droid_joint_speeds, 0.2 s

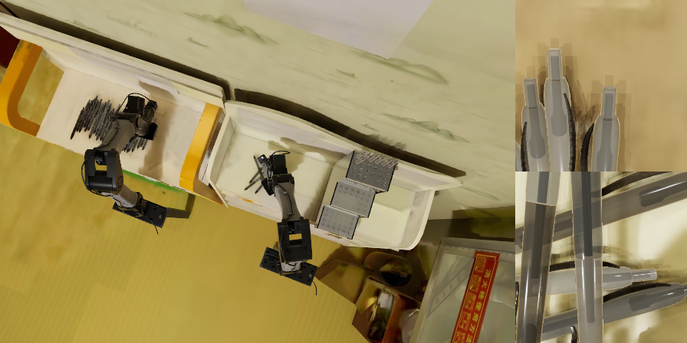R joints 28 105 60 -37 -4 -26, 289 -139 7, 8 14 -99, 80 -60 -2, 32. L joints 17 100 57 -40 3 14, 298 397 14, 11 -1 -99, 4 -100 1, 13. Camera 112 -140 1508, 13 5 -99, 36 -93 0

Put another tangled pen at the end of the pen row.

[0.02, -0.02, -0.03, 0.06, 0.05, 0.02, 0.96, 0.02, 0.00, 0.00, 0.01, -0.01, 0.02, 0.69]
